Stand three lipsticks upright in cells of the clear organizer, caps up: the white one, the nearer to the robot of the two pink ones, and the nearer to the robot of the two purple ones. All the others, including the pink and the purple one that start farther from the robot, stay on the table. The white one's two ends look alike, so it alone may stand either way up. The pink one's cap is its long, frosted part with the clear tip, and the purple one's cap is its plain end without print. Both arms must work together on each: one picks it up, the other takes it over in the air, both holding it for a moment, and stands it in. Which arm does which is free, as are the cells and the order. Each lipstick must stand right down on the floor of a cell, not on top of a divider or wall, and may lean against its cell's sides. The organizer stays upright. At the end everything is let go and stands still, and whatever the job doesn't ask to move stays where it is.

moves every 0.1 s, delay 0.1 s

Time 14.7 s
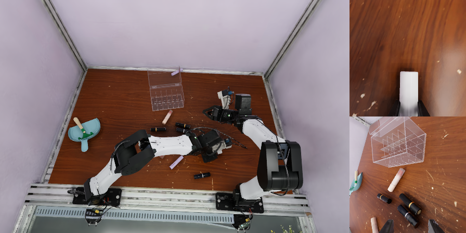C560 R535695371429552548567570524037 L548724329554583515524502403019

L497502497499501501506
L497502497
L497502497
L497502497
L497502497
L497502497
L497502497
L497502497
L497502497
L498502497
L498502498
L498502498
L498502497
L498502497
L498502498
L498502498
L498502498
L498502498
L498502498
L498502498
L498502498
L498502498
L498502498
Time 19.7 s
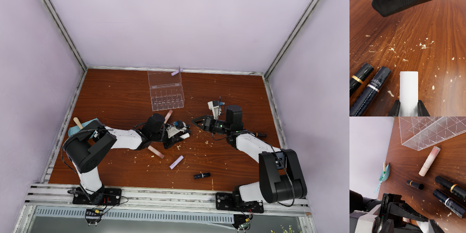C560 R520694357415536539547586522037 L509714345583553520527493404019

R502501499502502499500 L502461521511497489500
R502501498 L503462519511497490500
R502501498 L505463517511497490500
R502501498 L505464516511497491500
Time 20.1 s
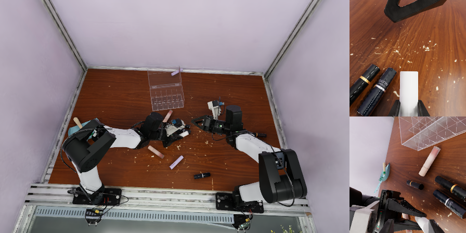C560 R520694357416537539547586522037 L508713346584551520527494404019

R502501498 L505464516510497491500
R502500498 L505465516510497491500
R502500498 L505465516510497491500
R502499499 L505465516510497491500
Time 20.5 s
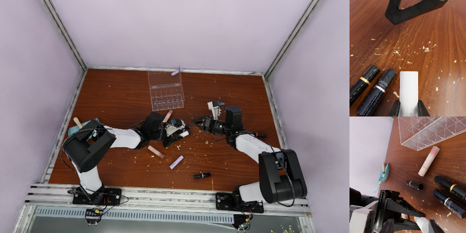C560 R520694357416537540547585522037 L508713346584550520527494404019

R502499499 L504465516510497492500
R502499499 L504465516510497492500
R502499499 L504466516510497492500
R502499499 L504466516510497492500
R502499499 L504466516510497492500
R501498500 L504466516510497492500
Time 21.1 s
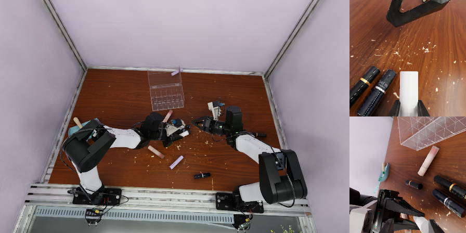C560 R520694356416537540548585522037 L508713346584550520527494404019

L504466516510497492500
L504469515509497492500
L504477512507497494500
L503487508504498497500
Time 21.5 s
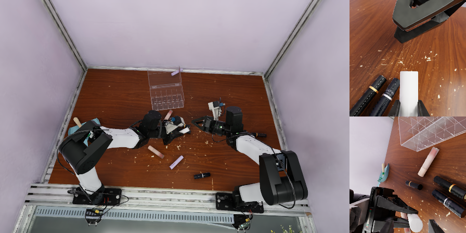C560 R521694356416537541548585522037 L509707348586544524528498404019

L502493506502498498500
L502494506
L502494506
L502494505
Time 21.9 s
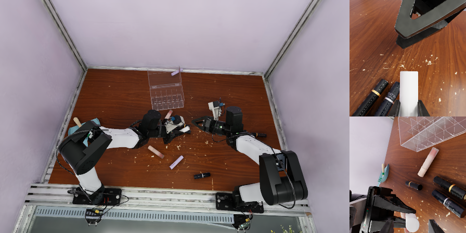C560 R521694356416537541548585522037 L509706349587543525528499404019

L502494505
L502495505
L502495505
L502495505
R496503498500500501506 L502495505
R492506497499500502506 L502495505
R489509496 L501495505
R489509498 L501496504
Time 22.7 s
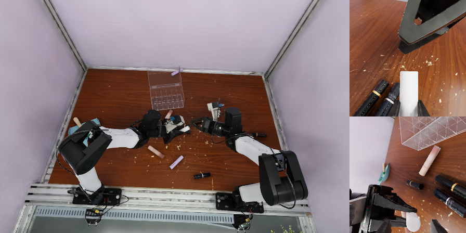C560 R519694355416536541547585523042 L509705349587542525528499404019

R492509501 L502496504
R494509502 L502496504
R494510501 L501496504
R494511500 L501496504
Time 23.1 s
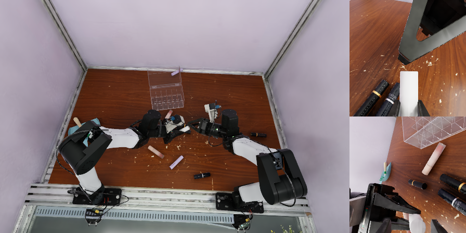C560 R516695354415534541546586523042 L509705349587542525528499404019

R495511500 L501496504
R495510501 L501496504
R494510501 L501496504
R496510501 L501496504
